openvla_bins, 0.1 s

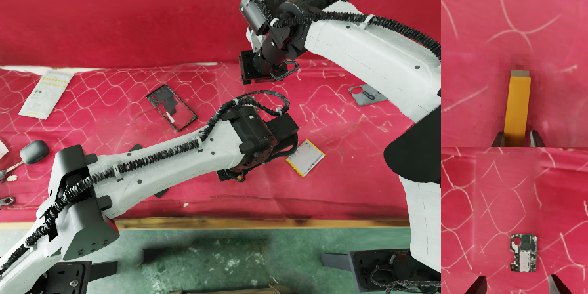R 85 -178 573, -16 9 98, 98 -14 17, 52. L 25 46 567, -11 21 97, 91 -36 18, 22. Camera 554, 1 -41 -91

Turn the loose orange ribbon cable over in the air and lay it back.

125 124 124 131 122 131 143 127 128 128 128 127 128 43
